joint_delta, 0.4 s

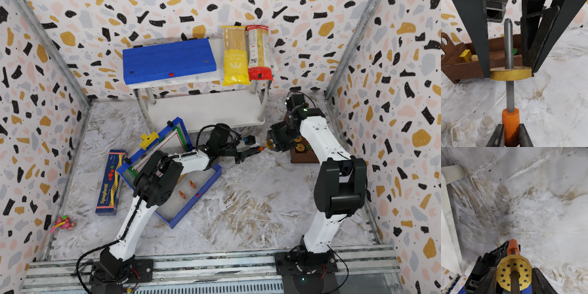R joints 2 106 87 -57 -20 71, 398 -230 123, 22 35 -91, -87 -35 -35, 36. L joints -40 143 97 23 42 27, 408 -186 70, 9 -96 -27, -98 -4 -19, 15. Camera -121 -12 949, 53 -3 -85, -5 -100 0

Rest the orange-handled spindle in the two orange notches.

R501502497501502509464 L499499502498500500485
